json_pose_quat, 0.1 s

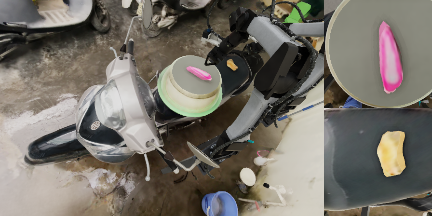R 385 -387 1020, 28 -7 -96, -21 -98 1, 92. L 378 32 1122, 22 3 -97, 35 -93 5, 81. Camera 96 627 1621, 27 -41 -87, -50 -83 23
{"right": {"position": [0.385, -0.387, 1.020], "rotation": [0.021, 0.984, -0.102, 0.142], "gripper": 0.092}, "left": {"position": [0.378, 0.032, 1.122], "rotation": [0.007, 0.977, 0.181, 0.112], "gripper": 0.081}}

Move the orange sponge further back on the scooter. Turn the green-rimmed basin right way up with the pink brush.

{"right": {"position": [0.390, -0.406, 0.974], "rotation": [0.037, 0.979, -0.122, 0.158], "gripper": 0.088}, "left": {"position": [0.375, 0.003, 1.085], "rotation": [-0.004, 0.964, 0.237, 0.121], "gripper": 0.080}}
